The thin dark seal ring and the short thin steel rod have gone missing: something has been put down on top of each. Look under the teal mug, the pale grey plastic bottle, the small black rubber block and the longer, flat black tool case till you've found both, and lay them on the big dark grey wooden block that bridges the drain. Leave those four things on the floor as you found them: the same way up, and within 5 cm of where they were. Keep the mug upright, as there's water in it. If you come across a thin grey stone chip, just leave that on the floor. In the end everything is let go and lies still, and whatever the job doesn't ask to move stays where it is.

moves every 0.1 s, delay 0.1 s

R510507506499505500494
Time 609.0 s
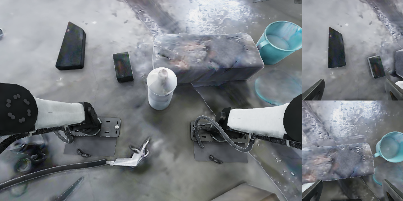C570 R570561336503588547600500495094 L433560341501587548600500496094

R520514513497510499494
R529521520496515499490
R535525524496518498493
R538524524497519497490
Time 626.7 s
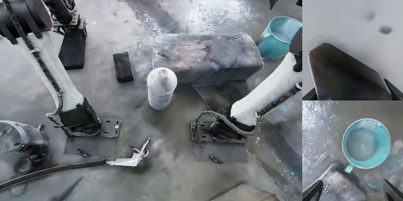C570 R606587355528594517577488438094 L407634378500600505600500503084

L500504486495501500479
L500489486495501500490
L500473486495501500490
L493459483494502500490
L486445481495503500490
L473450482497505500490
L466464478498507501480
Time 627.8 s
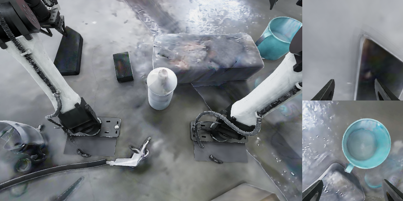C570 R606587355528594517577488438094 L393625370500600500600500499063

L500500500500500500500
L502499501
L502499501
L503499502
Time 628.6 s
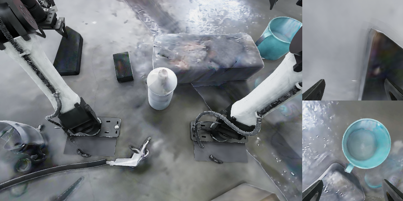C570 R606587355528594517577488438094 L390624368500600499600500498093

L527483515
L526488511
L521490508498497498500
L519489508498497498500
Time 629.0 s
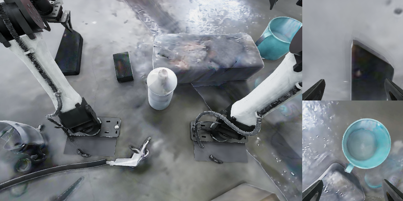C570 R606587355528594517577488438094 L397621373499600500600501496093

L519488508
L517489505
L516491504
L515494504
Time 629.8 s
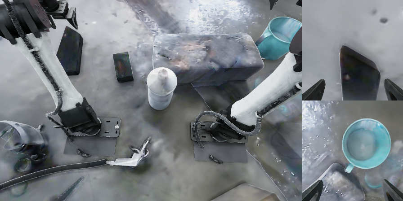C570 R606587355528594517577488438094 L402621376500600499600500497093

L510493505
L508492504
L508491503
L508491503
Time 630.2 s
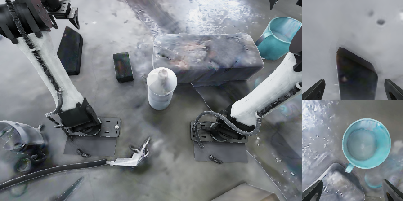C570 R606587355528594517577488438094 L403621377500600498600500498093

L507493503
L505495501
L503498499
L502501498
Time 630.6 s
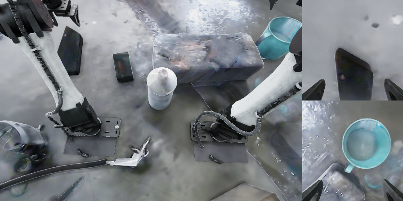C570 R606587355528594517577488438094 L405619378499600499600501498093

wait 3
L501506500
L501511499
L501516500
L500519502502499500500
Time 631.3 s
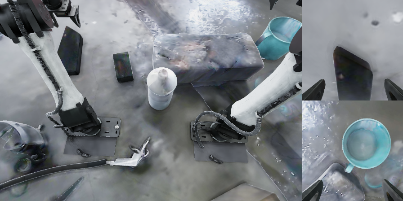C570 R606587355528594517577488438094 L405620377500600497600500498093

L498520507504499501500
L497522509505499501500
L497522511506500501500
L497523511506500501500
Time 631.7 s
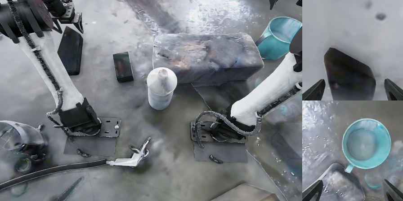C570 R606587355528594517577488438094 L406626375501600495600499499093

L497521501504500501500
L498518494504500501500
L497513490503500501500
L496502496505500501500
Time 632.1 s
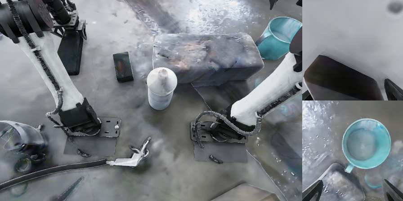C570 R606587355528594517577488438094 L407633373501600494600499499093

L497503492503500500500
L497503488
L496504486
L496505484501500500500
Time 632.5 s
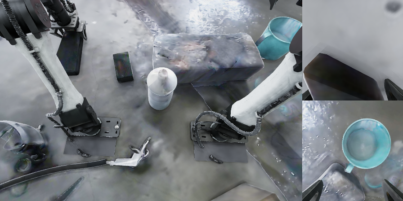C570 R606587355528594517577488438094 L407634373500600499600500499093

L496505482
L495505480
L493505480499501500500
L493505482
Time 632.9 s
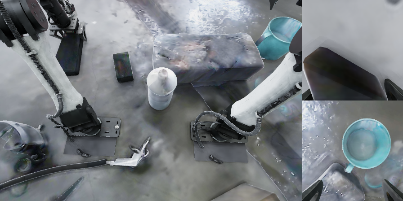C570 R606587355528594517577488438094 L407634371500600502600500499093

L494505484
L494505487
L494505488
L494505488
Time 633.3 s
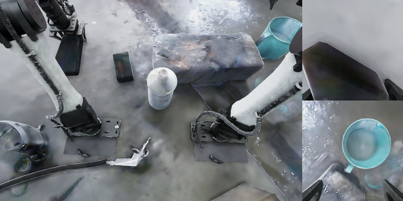C570 R606587355528594517577488438094 L407634370500600502600500499093

L494505487
L494505489498500500469
L496505491498500500469
L498505494498500500478
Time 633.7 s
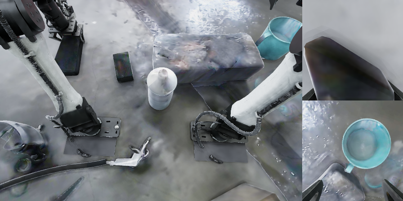C570 R606587355528594517577488438094 L406634369500600503600500498086

L498505494498500500478
L498505494497500500478
L498505494
L498505494
L498505494
L498505494
L498505494
L498505494
L498505494
L498505494
L498505494
L498505494
L498505494
L498505494
L498505494
L498493494
L498482494
L496468494
L495455494
L484452499500504501490
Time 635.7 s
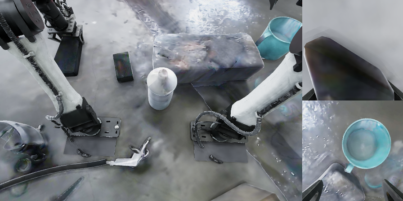C570 R606587355528594517577488438094 L405632366501600499600499499085

L474454505503507502490
L466467504503510502490
L463479502501511502490
L476487502501510501490
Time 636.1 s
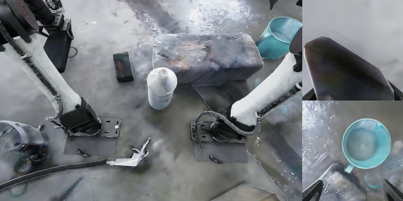C570 R606587355528594517577488438094 L396624365502600499600498496085

L480489503501510501490
L482486505502510502490
L479483509503510503490
L482482509504507503490
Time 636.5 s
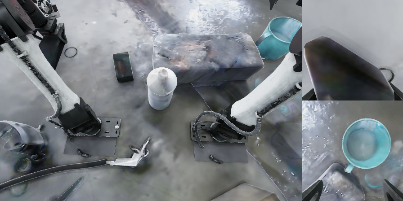C570 R606587355528594517577488438094 L390627363503600496599496488085

L484482508503506503490
L487482508503506503490
L488482509503506503490
L488483508503505503490
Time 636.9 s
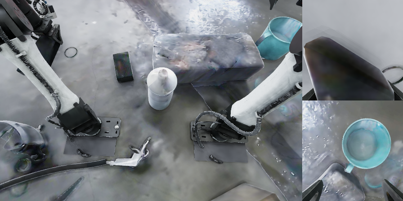C570 R606587355528594517577488438094 L385628363504600496599496485085

L488482508503504503490
L488482508503504503490
L488482508503504503490
L491481508503504503490
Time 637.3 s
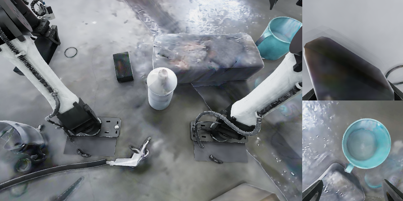C570 R606587355528594517577488438094 L382629363504600496598495481085

L494481508503503504490
L496480508503502504490
L497480509503502504490
L497480509503502504490
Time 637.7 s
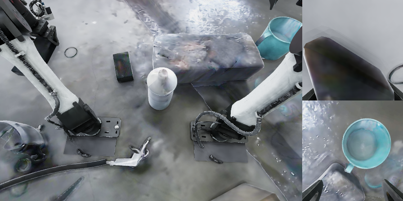C570 R606587355528594517577488438094 L381629363504600496598495480085

L497480509503501504490
L497482508503501503490
L499487506503501502490
L500492502
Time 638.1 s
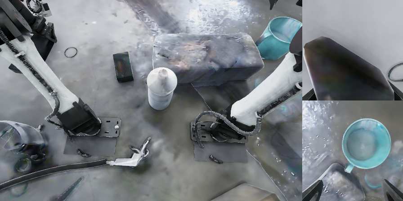C570 R606587355528594517577488438094 L380626364503600498598497479085

L500495501
L500495501
L500495502
L500495502
L500495501
L500496501
L500495501
L500496501
L500496501
L500496501
L500497501
hold
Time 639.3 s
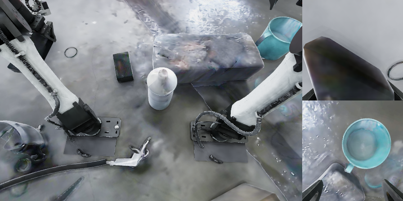C570 R606587355528594517577488438094 L380624365502600499598498479085

hold
L501502500
L501502500
L500502500
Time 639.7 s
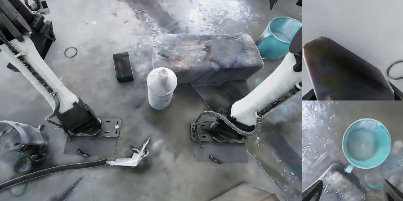C570 R606587355528594517577488438094 L380624365502600499598498479085

hold
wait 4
L496510501500499501490
L492520501
L488527501501497501490
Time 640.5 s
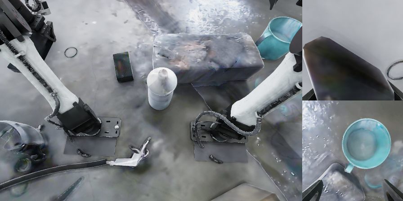C570 R606587355528594517577488438094 L380625364502600499598498479085

L484531502501497501490
L485531502501497501490
L487531501500497501490
L489535498499497500490
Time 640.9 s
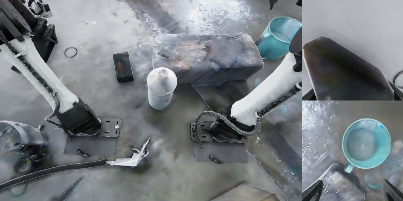C570 R606587355528594517577488438094 L379628366501600501598500479085

L491536497498497499490
L491531497498497499514
L491527497498497499509
L492525496497497499508
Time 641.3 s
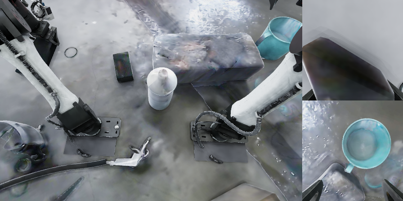C570 R606587355528594517577488438094 L378632366499600502598502479089

L493525497497497498500
L494525497498497497500
L495525497498497497500
L496506498498498497500
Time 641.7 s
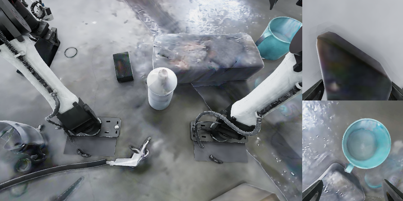C570 R606587355528594517577488438094 L377632365498600501598502479093

L497485498498498497500
L504462497
L511445493
L525451484498497498500
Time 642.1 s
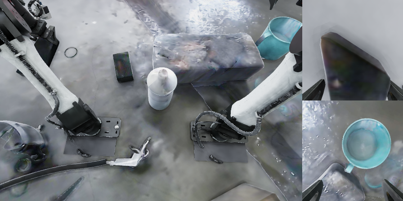C570 R606587355528594517577488438094 L376631366499600501598501480093

L538456478498496498500
L546461476499495499500
L552469477499496499500
L552476480499496499494
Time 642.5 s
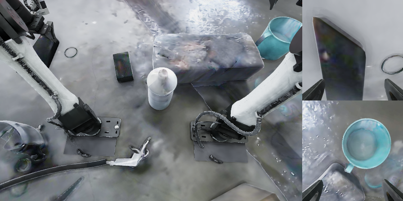C570 R606587355528594517577488438094 L384620360500600499599500483093

L547479482500496499494
L531482489502496500500
L527483492503496501500
L526486494503496501500
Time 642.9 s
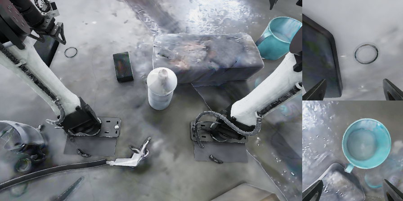C570 R606587355528594517577488438094 L396617354502600496599498485088

L529487494503496501500
L523487497503497501500
L514492502504498501500
L508497504504498501500
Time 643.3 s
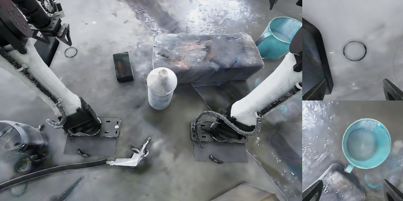C570 R606587355528594517577488438094 L403616351502600495599498488088

L506501505504499501500
L506501505503499501500
L506500506503499501500
L507501506503500501500
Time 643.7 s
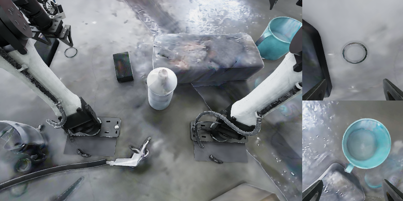C570 R606587355528594517577488438094 L403618352501600496599498489088

L507504505
L507503504
L506500504
L506499504
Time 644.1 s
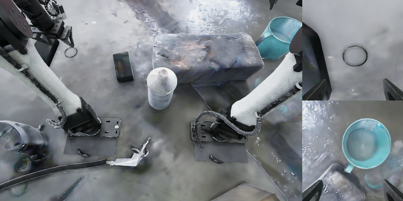C570 R606587355528594517577488438094 L403620353501600498599499489088

L507499503
L507499502
L506499501
L503498500
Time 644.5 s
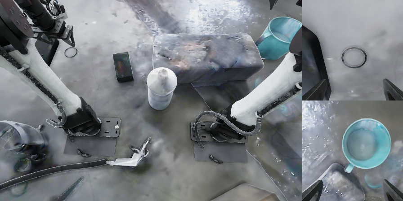C570 R606587355528594517577488438094 L404620353500600498599499489088

L501497500
L501497500
L501497500
L500497500
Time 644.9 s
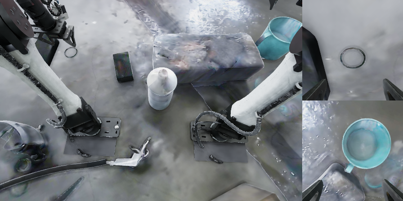C570 R606587355528594517577488438094 L405620353500600498599499489088

L500497501
L500497501
L500497501
L500497501
L500497501
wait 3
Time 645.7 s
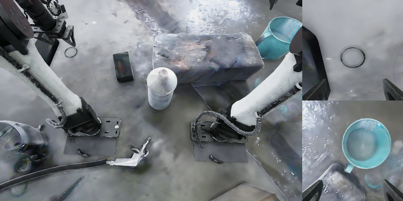C570 R606587355528594517577488438094 L405620353500600498599500489088

hold
L500512501
L499525503
L499536503
L499542504
L498540505
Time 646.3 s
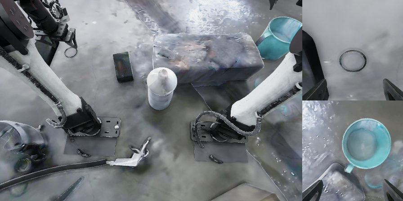C570 R606587355528594517577488438094 L405624353500600500599500489088

L498538504
L499535502
L500533500
L501528499497500498484
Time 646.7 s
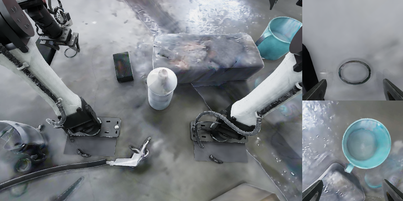C570 R606587355528594517577488438094 L404630355499600501599501489088

L501524498497500498484
L501520497496500498491
L502519497496500498500
L502519496496500498500
